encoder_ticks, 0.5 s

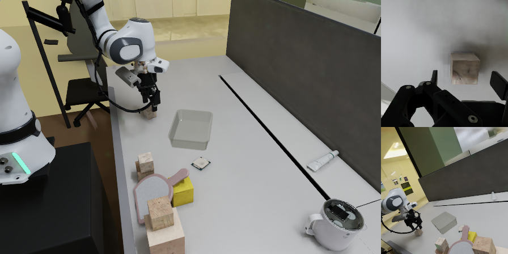R joints 41 26 -6 -141 15 168 3, 399 249 52, 0 0 -100, -29 96 0, 78. Camera 283 -641 607, 25 76 -60, 95 -31 1
2513,2349,1978,445,2216,3964,2078,78

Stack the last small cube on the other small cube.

2511,2377,1987,453,2220,3983,2079,78
